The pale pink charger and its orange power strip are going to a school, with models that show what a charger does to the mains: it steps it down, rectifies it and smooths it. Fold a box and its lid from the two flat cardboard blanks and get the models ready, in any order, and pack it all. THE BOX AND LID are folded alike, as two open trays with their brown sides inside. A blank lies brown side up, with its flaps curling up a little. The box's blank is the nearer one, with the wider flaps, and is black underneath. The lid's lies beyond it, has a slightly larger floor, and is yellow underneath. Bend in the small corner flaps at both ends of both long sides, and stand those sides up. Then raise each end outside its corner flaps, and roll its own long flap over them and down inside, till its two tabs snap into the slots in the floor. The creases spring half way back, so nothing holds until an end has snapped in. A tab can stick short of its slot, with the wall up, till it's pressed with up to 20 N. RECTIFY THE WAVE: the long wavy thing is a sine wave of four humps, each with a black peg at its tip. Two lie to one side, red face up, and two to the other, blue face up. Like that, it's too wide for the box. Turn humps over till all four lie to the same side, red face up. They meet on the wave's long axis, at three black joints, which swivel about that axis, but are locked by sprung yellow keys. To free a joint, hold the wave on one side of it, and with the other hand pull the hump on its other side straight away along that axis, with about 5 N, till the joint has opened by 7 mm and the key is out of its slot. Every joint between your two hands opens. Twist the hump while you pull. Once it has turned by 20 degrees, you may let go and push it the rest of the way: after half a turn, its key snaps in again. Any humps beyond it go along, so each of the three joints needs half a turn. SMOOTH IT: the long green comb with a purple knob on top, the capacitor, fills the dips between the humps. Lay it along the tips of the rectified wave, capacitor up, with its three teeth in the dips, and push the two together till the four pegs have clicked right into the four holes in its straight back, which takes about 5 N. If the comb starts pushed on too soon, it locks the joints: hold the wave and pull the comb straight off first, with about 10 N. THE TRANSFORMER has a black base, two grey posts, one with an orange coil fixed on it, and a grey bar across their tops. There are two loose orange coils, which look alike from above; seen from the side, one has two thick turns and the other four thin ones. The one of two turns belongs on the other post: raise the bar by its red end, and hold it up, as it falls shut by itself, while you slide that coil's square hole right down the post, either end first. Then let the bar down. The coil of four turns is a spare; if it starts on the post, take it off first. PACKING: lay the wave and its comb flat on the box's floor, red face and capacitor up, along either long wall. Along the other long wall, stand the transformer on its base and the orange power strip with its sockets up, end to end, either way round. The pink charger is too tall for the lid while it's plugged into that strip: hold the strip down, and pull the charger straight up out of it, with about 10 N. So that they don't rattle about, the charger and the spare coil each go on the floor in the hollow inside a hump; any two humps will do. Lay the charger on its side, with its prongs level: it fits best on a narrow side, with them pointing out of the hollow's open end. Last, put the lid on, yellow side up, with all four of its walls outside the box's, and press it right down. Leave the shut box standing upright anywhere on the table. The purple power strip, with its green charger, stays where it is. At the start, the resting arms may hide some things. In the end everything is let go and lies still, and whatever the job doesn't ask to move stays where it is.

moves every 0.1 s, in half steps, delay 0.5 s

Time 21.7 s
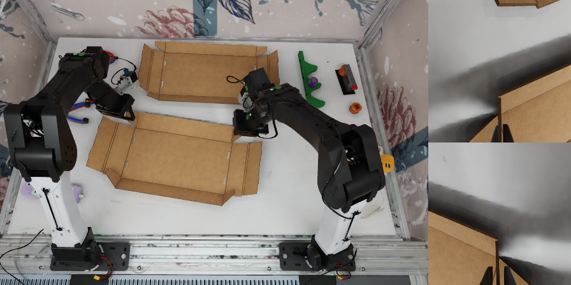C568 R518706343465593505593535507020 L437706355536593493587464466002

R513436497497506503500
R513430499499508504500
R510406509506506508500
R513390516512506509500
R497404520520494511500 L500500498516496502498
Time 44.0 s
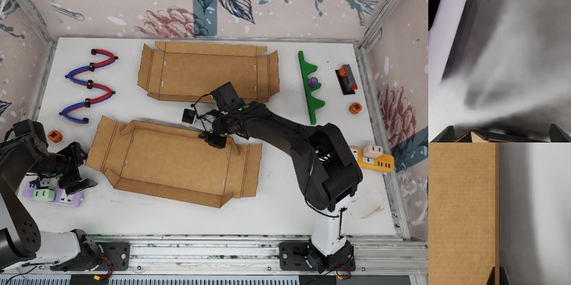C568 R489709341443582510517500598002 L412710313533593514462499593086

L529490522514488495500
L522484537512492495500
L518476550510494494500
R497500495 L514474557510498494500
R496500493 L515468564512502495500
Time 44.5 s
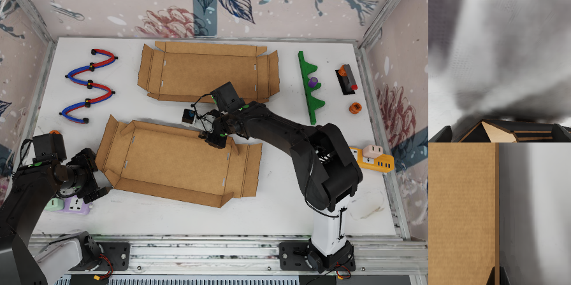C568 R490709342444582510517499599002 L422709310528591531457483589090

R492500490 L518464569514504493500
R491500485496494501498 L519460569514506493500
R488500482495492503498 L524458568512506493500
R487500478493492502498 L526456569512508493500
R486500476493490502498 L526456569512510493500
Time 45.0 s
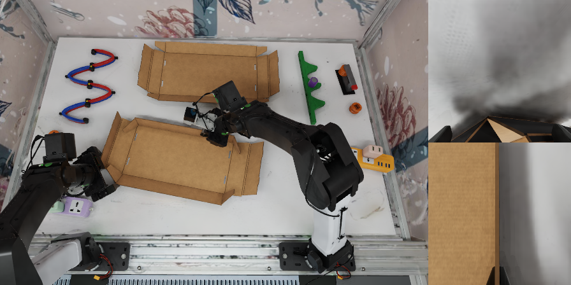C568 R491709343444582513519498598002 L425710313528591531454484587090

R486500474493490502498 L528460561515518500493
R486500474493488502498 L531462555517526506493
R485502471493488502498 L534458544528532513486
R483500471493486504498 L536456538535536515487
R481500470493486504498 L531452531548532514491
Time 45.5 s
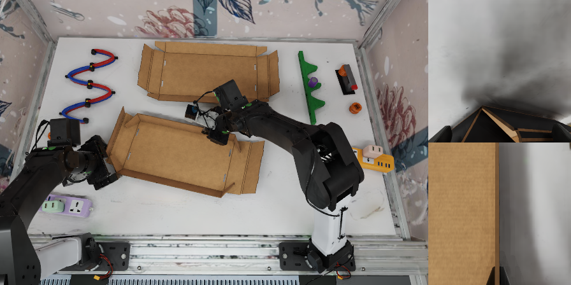C568 R492709345445582515523497597002 L427707320529591529456486589090

R481500470493486504498 L528450528557528512500
R481500470493486504498 L524444529563524510500
R481500470493486504498 L520440534567522513500
R480500472493488504498 L517448531560526515500
R482500473493488504498 L518452527554530516500
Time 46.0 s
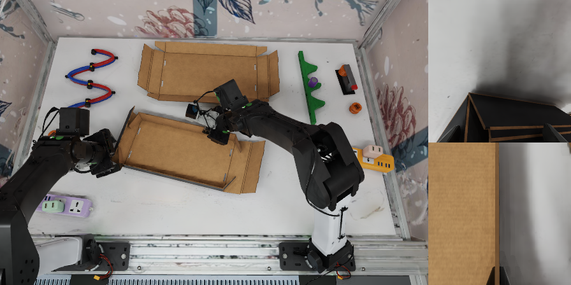C568 R493709346446583516524497597002 L431704325524592531470477593073

R482500473493488504498 L519466521531536516493
R482500473493488504498 L520480518512542518493
R482502473493488502498 L515492514493538521490
R485502471493488502498 L510498509480532522493
R484502473493488502498 L506502500472522522492
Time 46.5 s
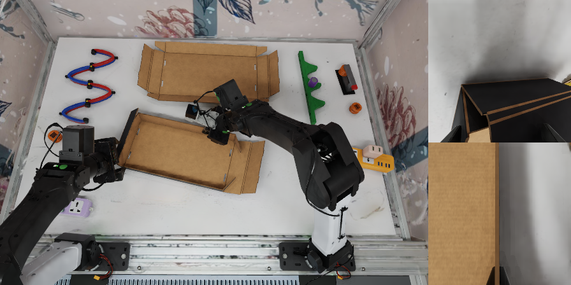C568 R492709345446583516523497597002 L434701322523584550486452587071

R484502473493488502498 L502506490466514520495
R484502473493488502498 L499508479464510518495
R486504474493488502498 L497510470465508514500
R486502474493488502498 L493510463470514511500
R489504477495490503498 L490510458475520510500
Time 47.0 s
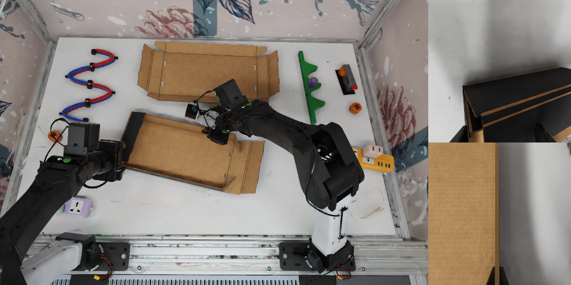C568 R492709346445582516523497597002 L436702322522589541508457590058

R490504481495492503498 L486510457479534509510
R492502483497492503498 L482512456481546510510
R493504486498492501498 L479512460482552512511
R495504486498494501498 L474512464486554515506
R497504487498494501498 L474510473489556518505
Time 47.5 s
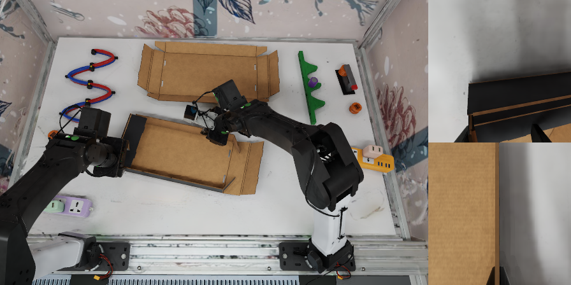C568 R491709344445582514521498598002 L436703320517596523517474595053

R497504489498494501498 L472510478493556519500
R499504489498494501498 L473510485497556520500
R499504489 L471508491501554521500
R499504489 L472508495503554521500
R498504491 L471508499503554521500
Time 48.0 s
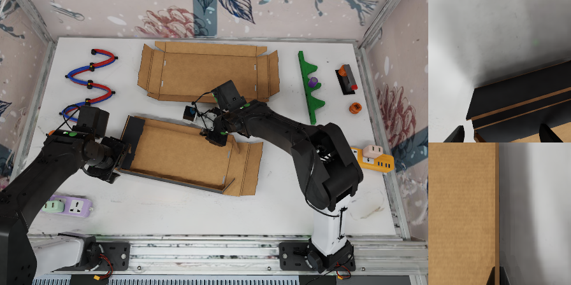C568 R490709343444582513520498598002 L435703317516597516542479588068

R498504491 L474508497505554520500
R500504492 L476508498508554517500
R500504494 L481506501511554513494
R500504494 L488504505515556508494
R500504494 L492504506517556506491
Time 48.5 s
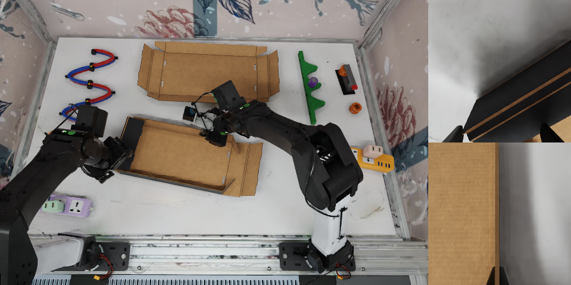C568 R490709343444582512520499598002 L433703317514598515570479569069

R501504496 L494504507519554505495
R501504496 L496504507520554503491
R501504496 L498504508520554503493
R502504499 L498504510520556503490
R502504499 L498504510520556501494
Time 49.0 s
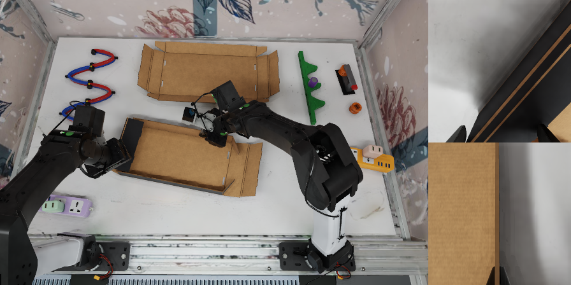C568 R490709343444582511519499598002 L432704319515597519589479541063

R502504499 L498506510520554501491
R502504499 L499510512518550501493
R502504499 L505504512521536497486
R504504501 L510498511523524491488
R502504500 L509498506516512494493
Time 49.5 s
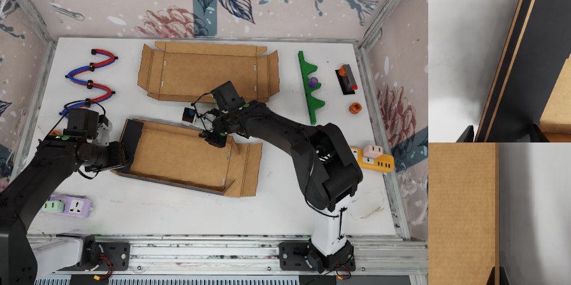C568 R490709342444582511518500598002 L434704321523594524596474509049

R502504500 L507496504511506497500
R504504501 L503494503504504499500
R504504501 L502496500
R504504501 L500496500
R504504501 L501496502
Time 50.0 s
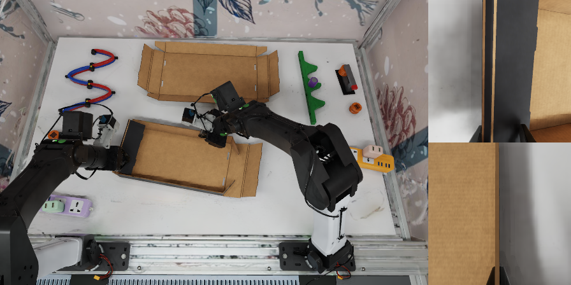C568 R490709342444582510518500598002 L435705321532591527595471485032

R504504501 L501496502
R504504501 L501494502
R504504501 L501494502
R502502500 L501496502
L500494502
L499494504
L499494504
L499494504
L499494504
L499494504
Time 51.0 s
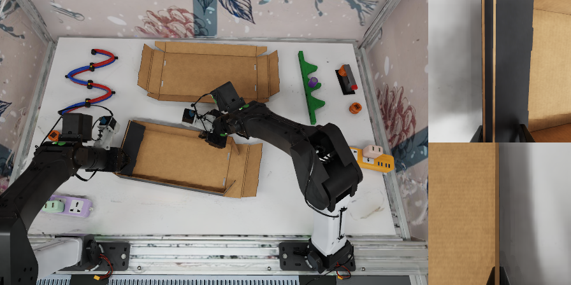C568 R490709341444582510517500599002 L435705321532591527594471484031

L501494504
L501496502
L501496504
L501496504
L501496504
L501496504
R500500502500502500540 L501496504
R501500502500502500540 L501496504
R504502501499502498540 L501496504
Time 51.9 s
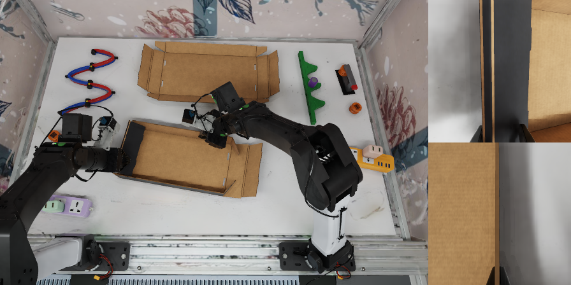C568 R490709341443582510517500599002 L435705320533590528594471483031

R508506500498504493516 L501496504
R511508499498504493508 L501496504
R511510499498504493500 L501496504
R512508501498506493500 L501496504
R513510499498506491500 L501498504
R522464493494506490500 L501498504
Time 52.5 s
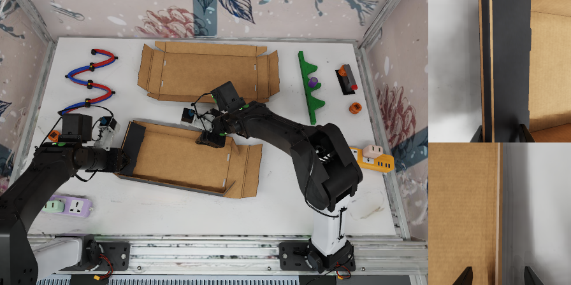C568 R488708342441580510515499599051 L435705320533590528594471483031

R532416490492506490500
R538374489492508492500
R538336495497512497500
R551364488494524500500
R562414475486536498500
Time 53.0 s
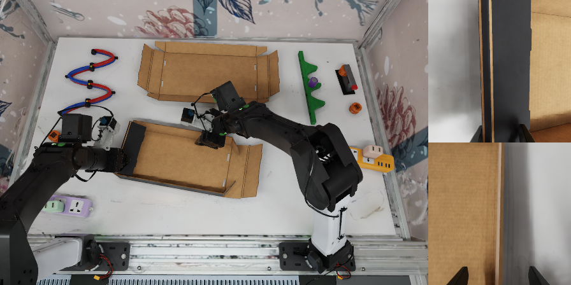C568 R488708342440580510515499599055 L435704321533590528594471483031

R573468465476546498500
R579496467471554499500
R582502469473560501494
R580494477479562503494
R577484481483562504494
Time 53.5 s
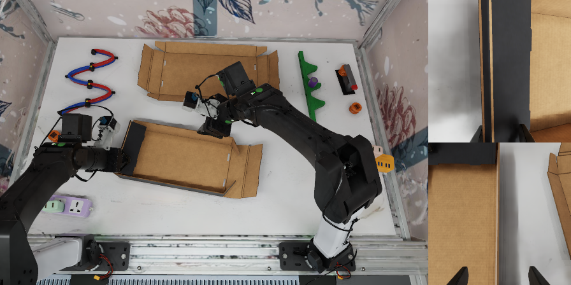C568 R491686342438578512518499598055 L435704321533590528594471482031

R576482484484562504500
R576488484483562504500
R579492483481564503500
R579494481479564503500
R580496477479564503500
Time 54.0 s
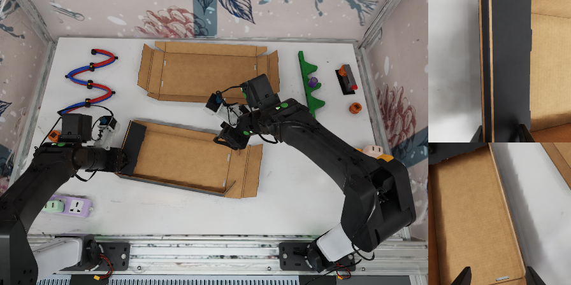C568 R504686333440578515543516589049 L435704321533590529594471482031

R581496475479562503494
R582500471477562500494
R582502471475562500494
R583506468473562499500
R586508464473562501500
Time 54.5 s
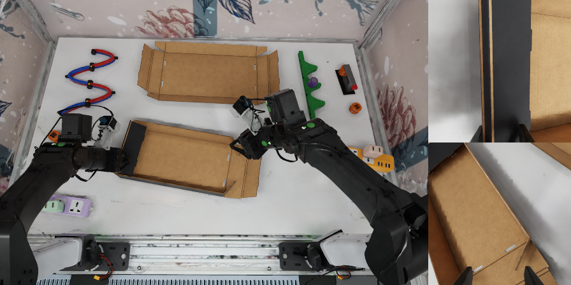C568 R516684327441577524566529569047 L435704321533590529594471482031

R585510460473562501500
R585510460471562501500
R583510459471560501500
R582510461471560501494
R581512459473558501494
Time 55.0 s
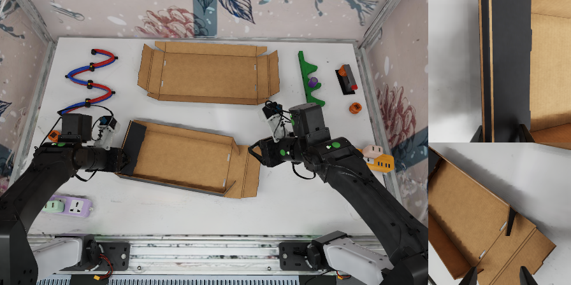C568 R528683321445576533581540542039 L435704321533590529594471482031

R568522468480552499495
R555532477484546498500
R534554488488534497500
R518566501493528494500
R508572508498520493500
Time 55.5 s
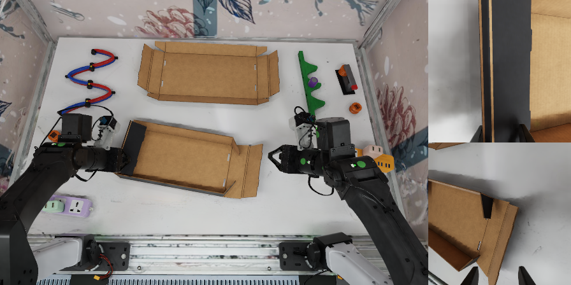C568 R541682316451577541586549510035 L435704321533590529594471482031

R503564513500516492500
R502552515502514492500
R508530517504514493500
R511524515504514493500
R512522511504514493500
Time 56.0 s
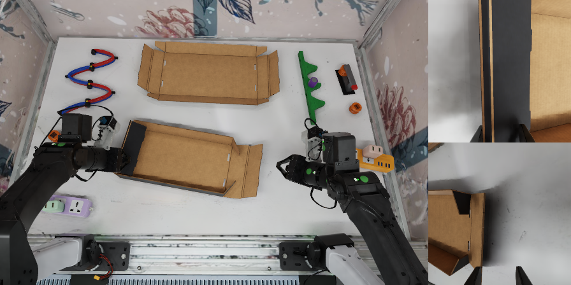C568 R546691311456580541585552491032 L435704321533590529594471482031

R511528505500512492500
R512526503498512491500
R513522505498512491500
R513522505498512491500
R514522503498512491500
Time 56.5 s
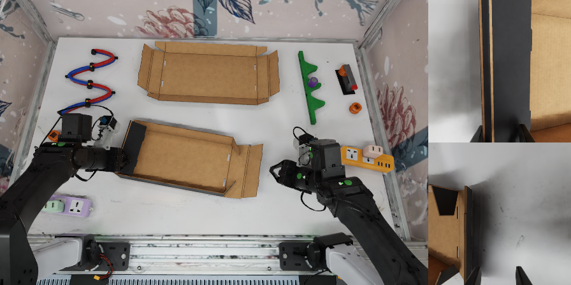C568 R543700311456580541584553490032 L435704321533590529594471482031

R514522502498510491500
R514518502499510489500
R515512504499512489500
R515508504501512490500
R519508505500512492500
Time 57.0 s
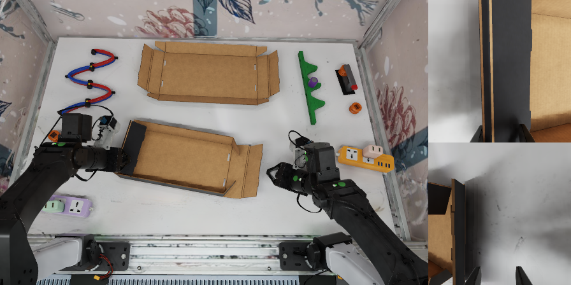C568 R542704310455580540584553489032 L435704321533590529594471482031

R520508503498512491500
R520506503498512491500
R518506503498512491500
R517506504498512491500
R517506504498512491500
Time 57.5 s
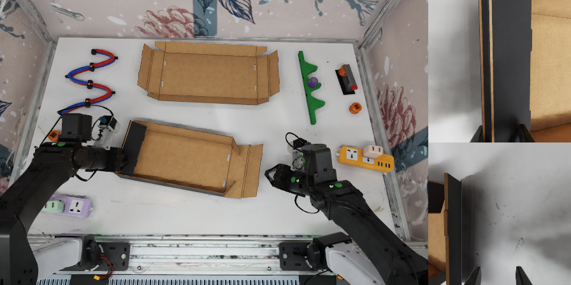C568 R541706310455580540584553490032 L435704321533590529594471482031

R519506505498512491500
R520506503498512491500
R520506503499512489500
R520506503498512491500
R520506503498512491500
R520506503498512491500
R518506503498510491500
R518506503498510491500
R518506503498512491500
R518506503498510491500
R518506503498512491500
R520506503498512491500
R518506503498512491500
R520506503498512491500
R520506503498512491500
R520506503498512491500
R518506503498510491500
R518506503498510491500
R518506503498510491500
R518506503498510491500
R518506503498510491500
R518506503498510491500
R518506503498510491500
R516504502498510491500
R513504499498508493500
R509502498497506495500
R507502498
R505500497
R488494507500506500500
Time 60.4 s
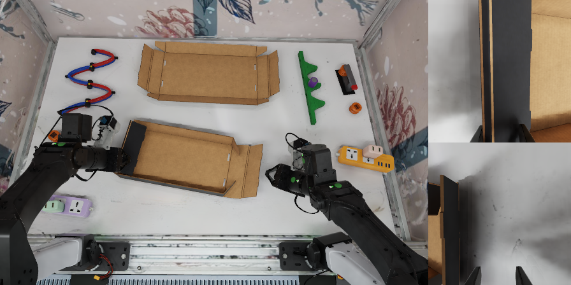C568 R542706311457580541585552488032 L435704321533590529594471482031

R473490516501510502500
R458486520503508503500
R454480527505510503500
R453474531507510506500
R452470535509510506500
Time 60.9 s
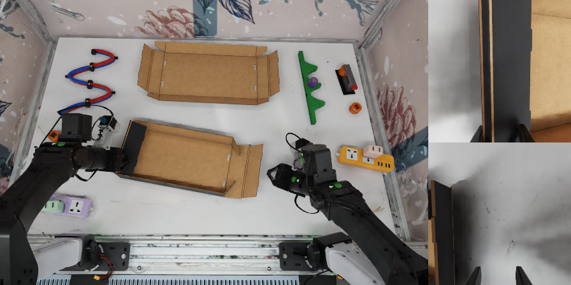C568 R543707311460581542585550486032 L435704321533590529594471482031

R450468535510508511500
R444464533511506515500
R440458532511506521500
R436454531511504528500
R439456528511504530500
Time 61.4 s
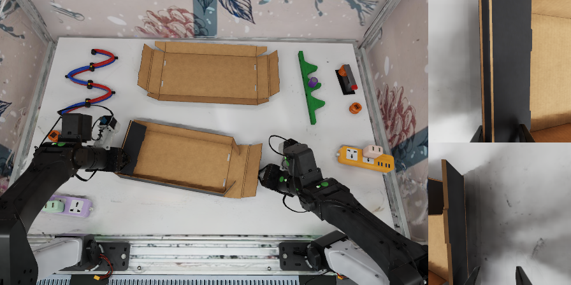C568 R535707311459582540585550484032 L435704321533590529594471482031

R445460523510504532500
R440456526513502530505
R437454529514502526505
R435464527510502519505 L503500497
R437468527509502513500 L503500497
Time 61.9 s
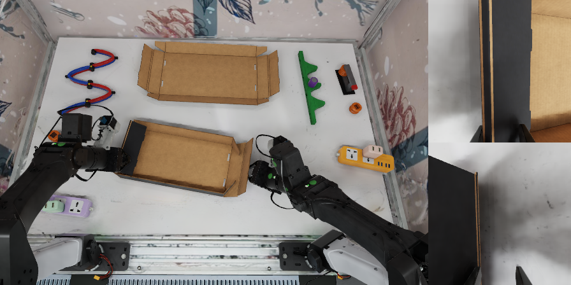C568 R526705313453578542581557484032 L435704321533590529594471482031

R439472528507502504500 L503500497
R440476526506502500500 L503500497
R446478523506502500500 L505500497
R453484515504502499500 L505500497
R475494510501504494500 L503500497
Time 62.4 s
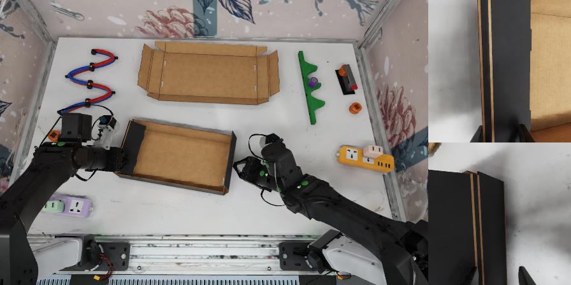C568 R517702315446571544574565485037 L435704321532590529594472482031

R489498510500504492500
R499504506497502481500 L505500497
R502510500495500472500 L505500497
R507514498492500459500 L505500497
R514518493490500450500 L503500497
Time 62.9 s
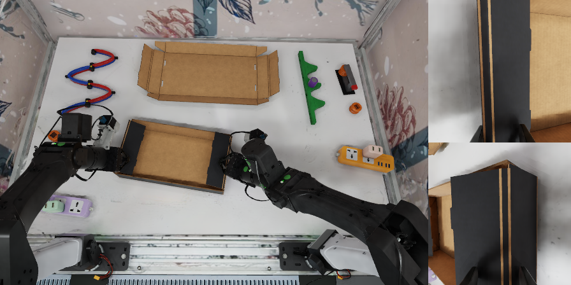C568 R508701317446571545575565486038 L435704321532590529595472483031

R517520492490500444500 L503500497
R521522489488500441500 L503500497
R526522488489500439500 L505500497
R528522487487500439500 L505500497
R530522487487500439500 L505500497
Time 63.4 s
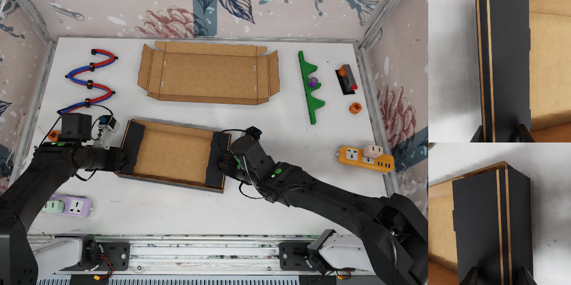C568 R507701318458579544583554483038 L435704321532590529595472483031

R530522487489502439500 L503500497
R528524489490502450500 L503500497
R523526489492502461500 L503500497
R521532491492500473500 L505500497
R515534491494500484500 L505500497
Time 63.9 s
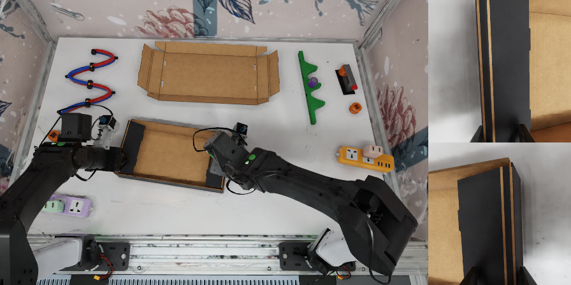C568 R506703318483591539595525482038 L435704321532590529595472483031

R515526491497500489500 L498510500501498513500
R512516493498500491500 L493520504505494530500
R513514491498500491500 L493528504507494537500
R513512491498500491500 L493530502506494534500
R513512491496500491500 L490532498503492530500
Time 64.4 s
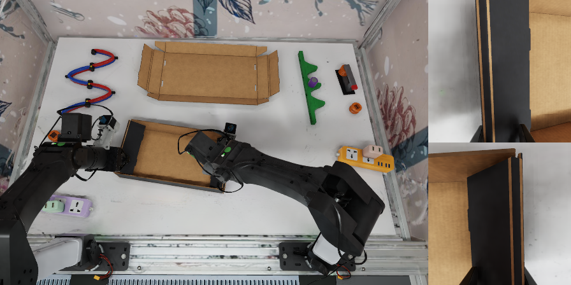C568 R506707318502594535598504482038 L435704321532590529594472482031

R512512493496500491500 L488528497500494523500
R512512493498500491500 L493528494501496521500
R510512492498500491500 L496528491499498520500
R510512492498500491500 L501528488501500521500
R510512492498500491500 L501528488499500518500
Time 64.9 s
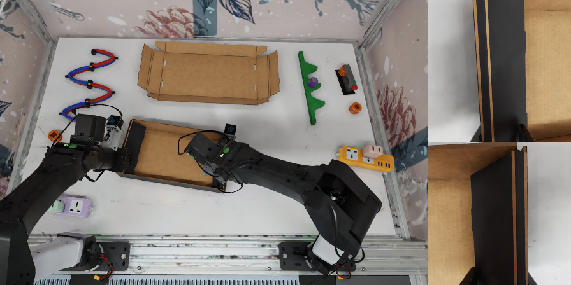C568 R507708318503594535598503482038 L436706322520593532597486481031

R510510492498500493500 L499524487497500512500
R510510492498500493500 L497522487496500507500
R508508494498500493500 L495520486495500505500
R508508492498500493500 L495520486495500505500
R508508494498500493500 L496520484495500505500
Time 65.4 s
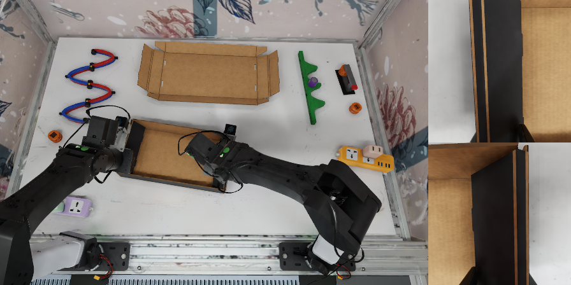C568 R507709318504594534598503482038 L437708323509593535598497481031

R508508494498500493500 L496520484495500505500
R508508494497500495500 L496520484495500505500
R508508494497500495500 L495520486495500505500
R508506494 L495520486495500505500
R508506494 L495518486495500505500
R508506494 L496516484495500503500
R508506494 L496514484495500503500
R508506494 L496514484495500503500
R508506494 L495514486495500503500
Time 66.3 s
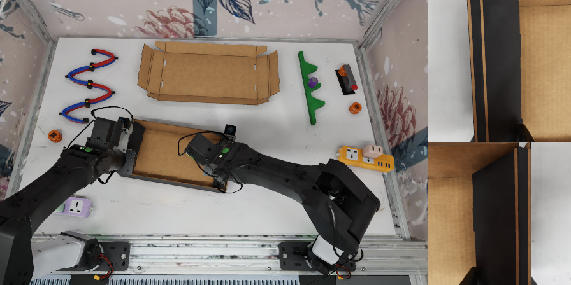C568 R507709318505594534598502482038 L437709323507593535598500481031

R505506495 L496514484495500503500
R505506495 L496512484495500503500
R505504495 L495512486495500503500
R505502497 L495512486495500503500
R505502497 L495512486495500503500
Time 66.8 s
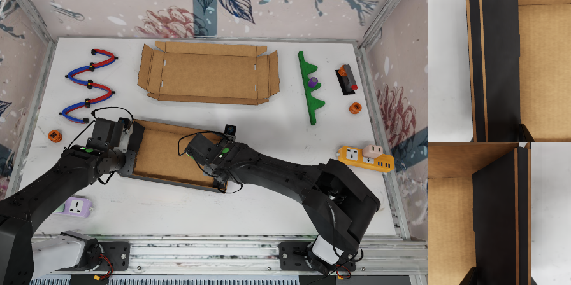C568 R507709318505594534598502482038 L437709323507593536598500481031

R503502497 L495512486495500503500
R503502497 L495512486495500503500
R503502497 L495512486495500503500
R505502497 L495510486495500503500
R505500497 L497508489495500503500
R503500497 L498506491
L498504493
L498504493
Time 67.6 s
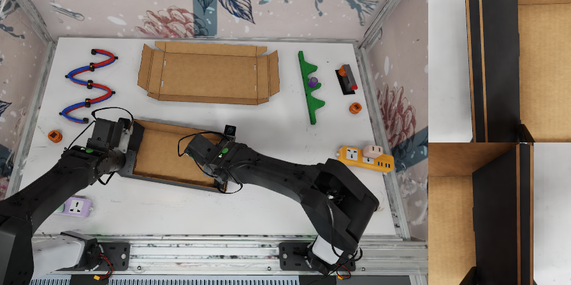C568 R508710318505594534598501482038 L437709323507593536598500481031

L498504493
L498504493
L498504493
L498504493
L497504495
L497504495
L497504495
L497502495
L497502495
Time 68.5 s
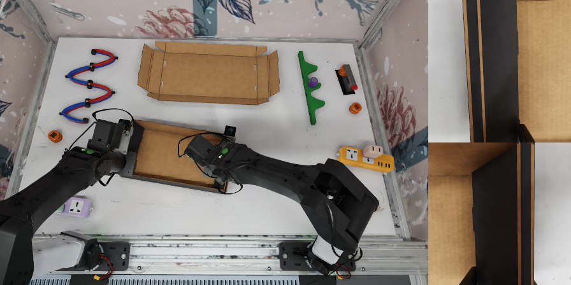C568 R508710317506594533598500482039 L437710322507593535598500481031

L497502495
L497502495
L497502495
L497502495
L499502498
R508498502500500500484 L494502500500500502492
R512498501502500500484 L489500501500502500492
R510496502501500502491 L491500504
R505492505503500505488 L490498508500502498488
R505488503503500505488 L485496511502500500488
R502486507505500505493 L487496511502500499493
R498486508504500507486 L493494511504502499486
